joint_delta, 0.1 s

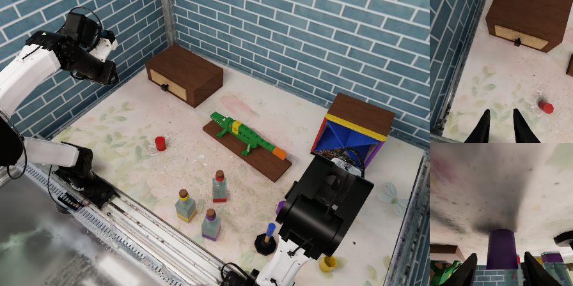R joints -4 102 56 -51 -28 75, 266 -243 38, -7 48 -87, -99 -16 -1, 59. L joints 16 58 60 -57 1 1, 250 372 226, 55 15 -82, 25 -97 -1, 29. Camera -164 -296 817, 51 35 -78, 57 -82 0

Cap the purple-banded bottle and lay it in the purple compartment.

R500500493506497500501 L500500500500500500501
